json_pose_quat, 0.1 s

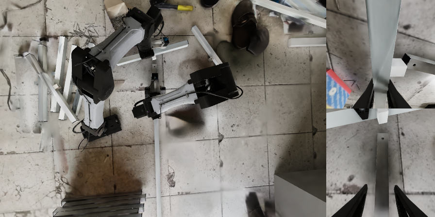R 102 -40 20, 59 -18 -79, -31 -95 -1, 59. L 276 -50 46, 0 1 -100, -100 4 0, 24. Camera -2 5 708, -3 -7 -100, -33 -94 8
{"right": {"position": [0.102, -0.040, 0.020], "rotation": [0.046, 0.934, -0.150, 0.322], "gripper": 0.059}, "left": {"position": [0.276, -0.050, 0.046], "rotation": [0.003, -0.693, 0.721, 0.003], "gripper": 0.024}}

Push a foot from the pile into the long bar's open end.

{"right": {"gripper": 0.060}, "left": {"position": [0.272, -0.056, 0.030], "rotation": [0.011, -0.696, 0.718, 0.007], "gripper": 0.000}}
